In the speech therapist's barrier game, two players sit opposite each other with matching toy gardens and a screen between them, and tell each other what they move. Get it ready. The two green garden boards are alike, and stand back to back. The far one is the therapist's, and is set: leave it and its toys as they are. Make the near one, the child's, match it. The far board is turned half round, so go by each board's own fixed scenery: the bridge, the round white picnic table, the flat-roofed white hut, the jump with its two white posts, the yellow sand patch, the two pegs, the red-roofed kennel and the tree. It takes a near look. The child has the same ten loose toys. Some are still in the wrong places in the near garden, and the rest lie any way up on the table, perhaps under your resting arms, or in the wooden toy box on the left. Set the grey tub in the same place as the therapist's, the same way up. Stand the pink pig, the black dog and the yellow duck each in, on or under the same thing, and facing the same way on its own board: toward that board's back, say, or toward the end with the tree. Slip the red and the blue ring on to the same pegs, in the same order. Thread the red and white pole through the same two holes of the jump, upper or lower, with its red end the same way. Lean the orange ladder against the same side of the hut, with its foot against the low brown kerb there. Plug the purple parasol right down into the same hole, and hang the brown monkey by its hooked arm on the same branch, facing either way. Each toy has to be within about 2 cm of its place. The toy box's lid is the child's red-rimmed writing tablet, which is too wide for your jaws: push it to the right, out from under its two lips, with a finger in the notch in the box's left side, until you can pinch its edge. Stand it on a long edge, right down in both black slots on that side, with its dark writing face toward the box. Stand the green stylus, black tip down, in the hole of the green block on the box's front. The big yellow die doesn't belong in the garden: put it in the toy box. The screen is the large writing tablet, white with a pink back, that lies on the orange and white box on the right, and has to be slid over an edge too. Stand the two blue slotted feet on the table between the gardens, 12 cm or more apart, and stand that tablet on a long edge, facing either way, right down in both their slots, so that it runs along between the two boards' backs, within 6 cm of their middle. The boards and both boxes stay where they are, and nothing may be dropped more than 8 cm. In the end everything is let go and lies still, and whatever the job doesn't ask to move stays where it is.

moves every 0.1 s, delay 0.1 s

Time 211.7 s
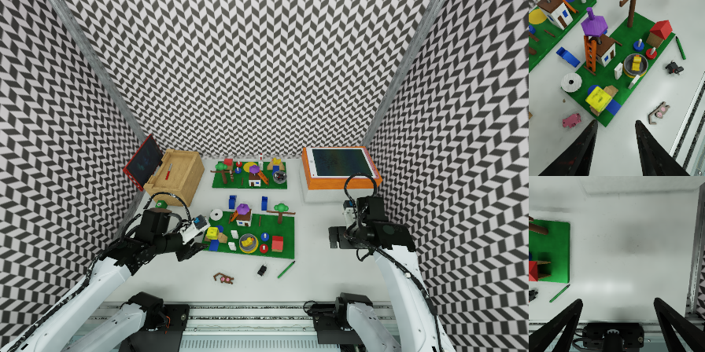C549 R561659316501594535600499500090 L441663317554576536553502415047

L464507518509476492500
L463509519510474492500
L477503516509483494500
L478504520509483494500
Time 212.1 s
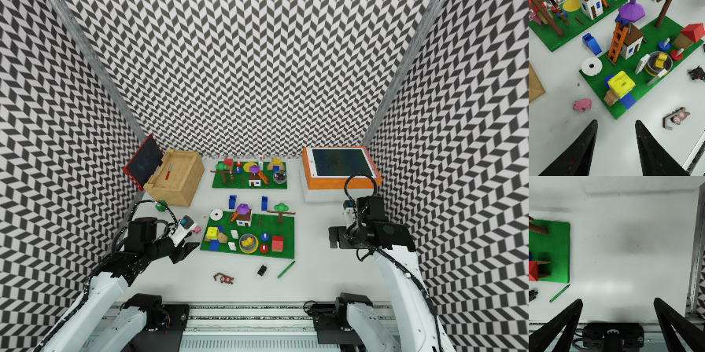C549 R561659316501594535600499500090 L429668319548571552572503431047

L476506525511482494500
L478507522510483494500
L478509523510483495500
L479505526511484496500
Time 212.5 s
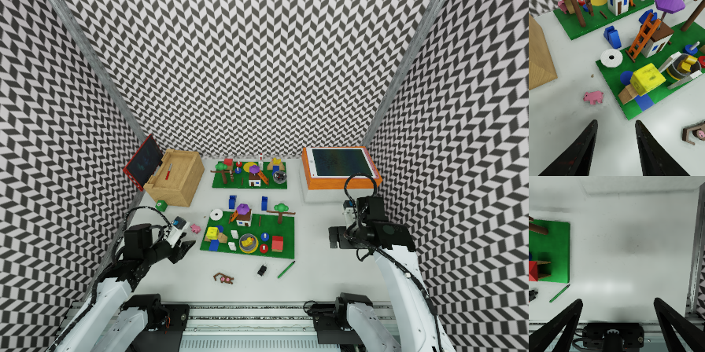C549 R561659316501594535600499500090 L423674323541567562582502443047

L477508526510484497500
L479504524509485498500
L484501522509488500500
L488499520509490500500
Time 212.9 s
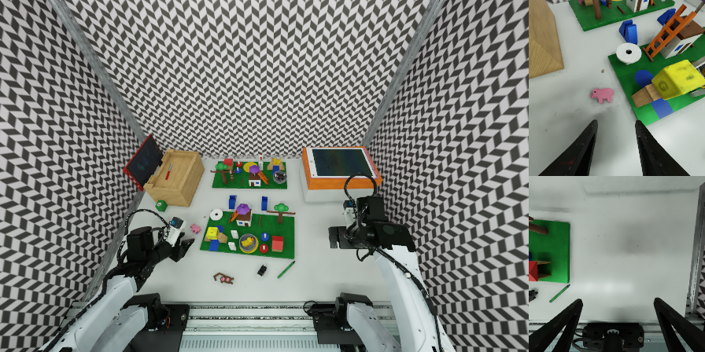C549 R561659316501594535600499500090 L418681327536565567588499453047

L490500516507491500500
L492499514507493500500
L493498513506494501500
L493498512506494501500
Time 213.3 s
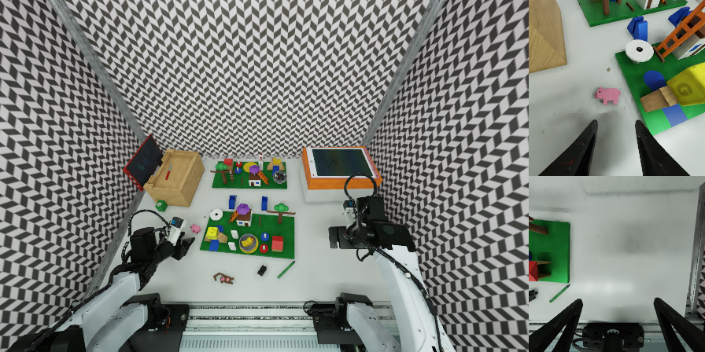C549 R561659316501594535600499500090 L417684329534564569590498457047

L493499511505494501500
L494500510505494501500
L495498509505495501500
L495495509506496501500
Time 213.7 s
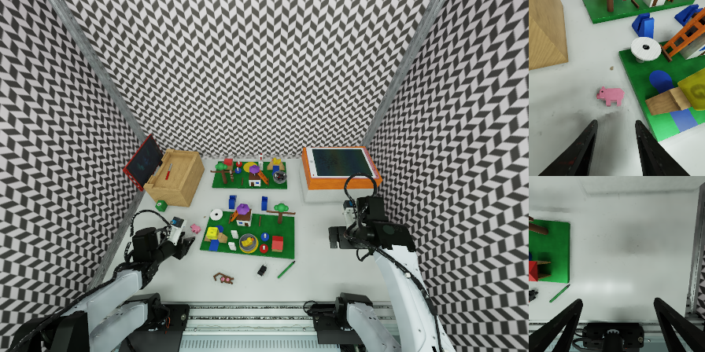C549 R561659316501594535600499500090 L416687330532564570592498460047

L495492508506496501500
L495492507505496501500
L495493506504496501500
L496494505504497501500
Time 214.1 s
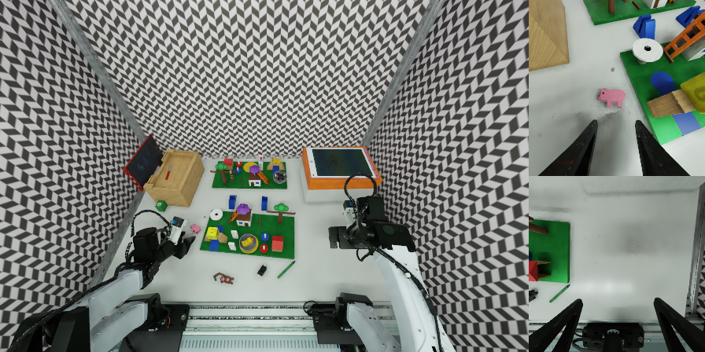C549 R561659316501594535600499500090 L416687331531563571592498461047

L496494505504497501500
L498495503503498501500
L499497502
L499499501
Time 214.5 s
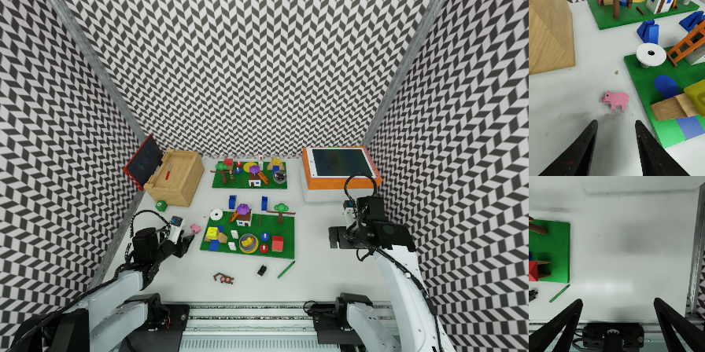C549 R561659316501594535600499500090 L415686332529561574593500463047

hold
hold
hold
hold
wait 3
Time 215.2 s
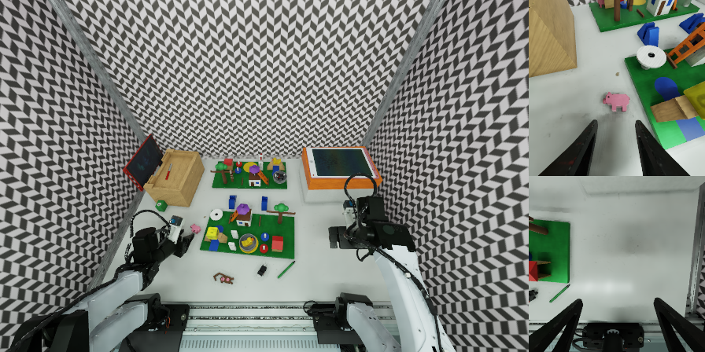C549 R561659316501594535600499500090 L415685332528561574593501464047

hold
hold
L502497515504500500519
L504495527507500500519
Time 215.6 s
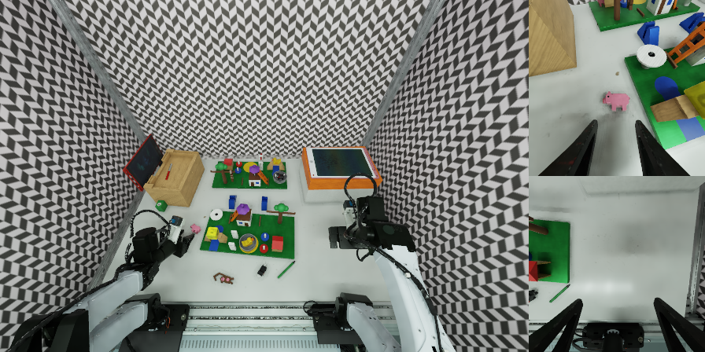C549 R561659316501594535600499500090 L415685332528561574593501464047

L503492530509500500510
L503492531509500500500
L503488532510499500500
L503490527508499500500
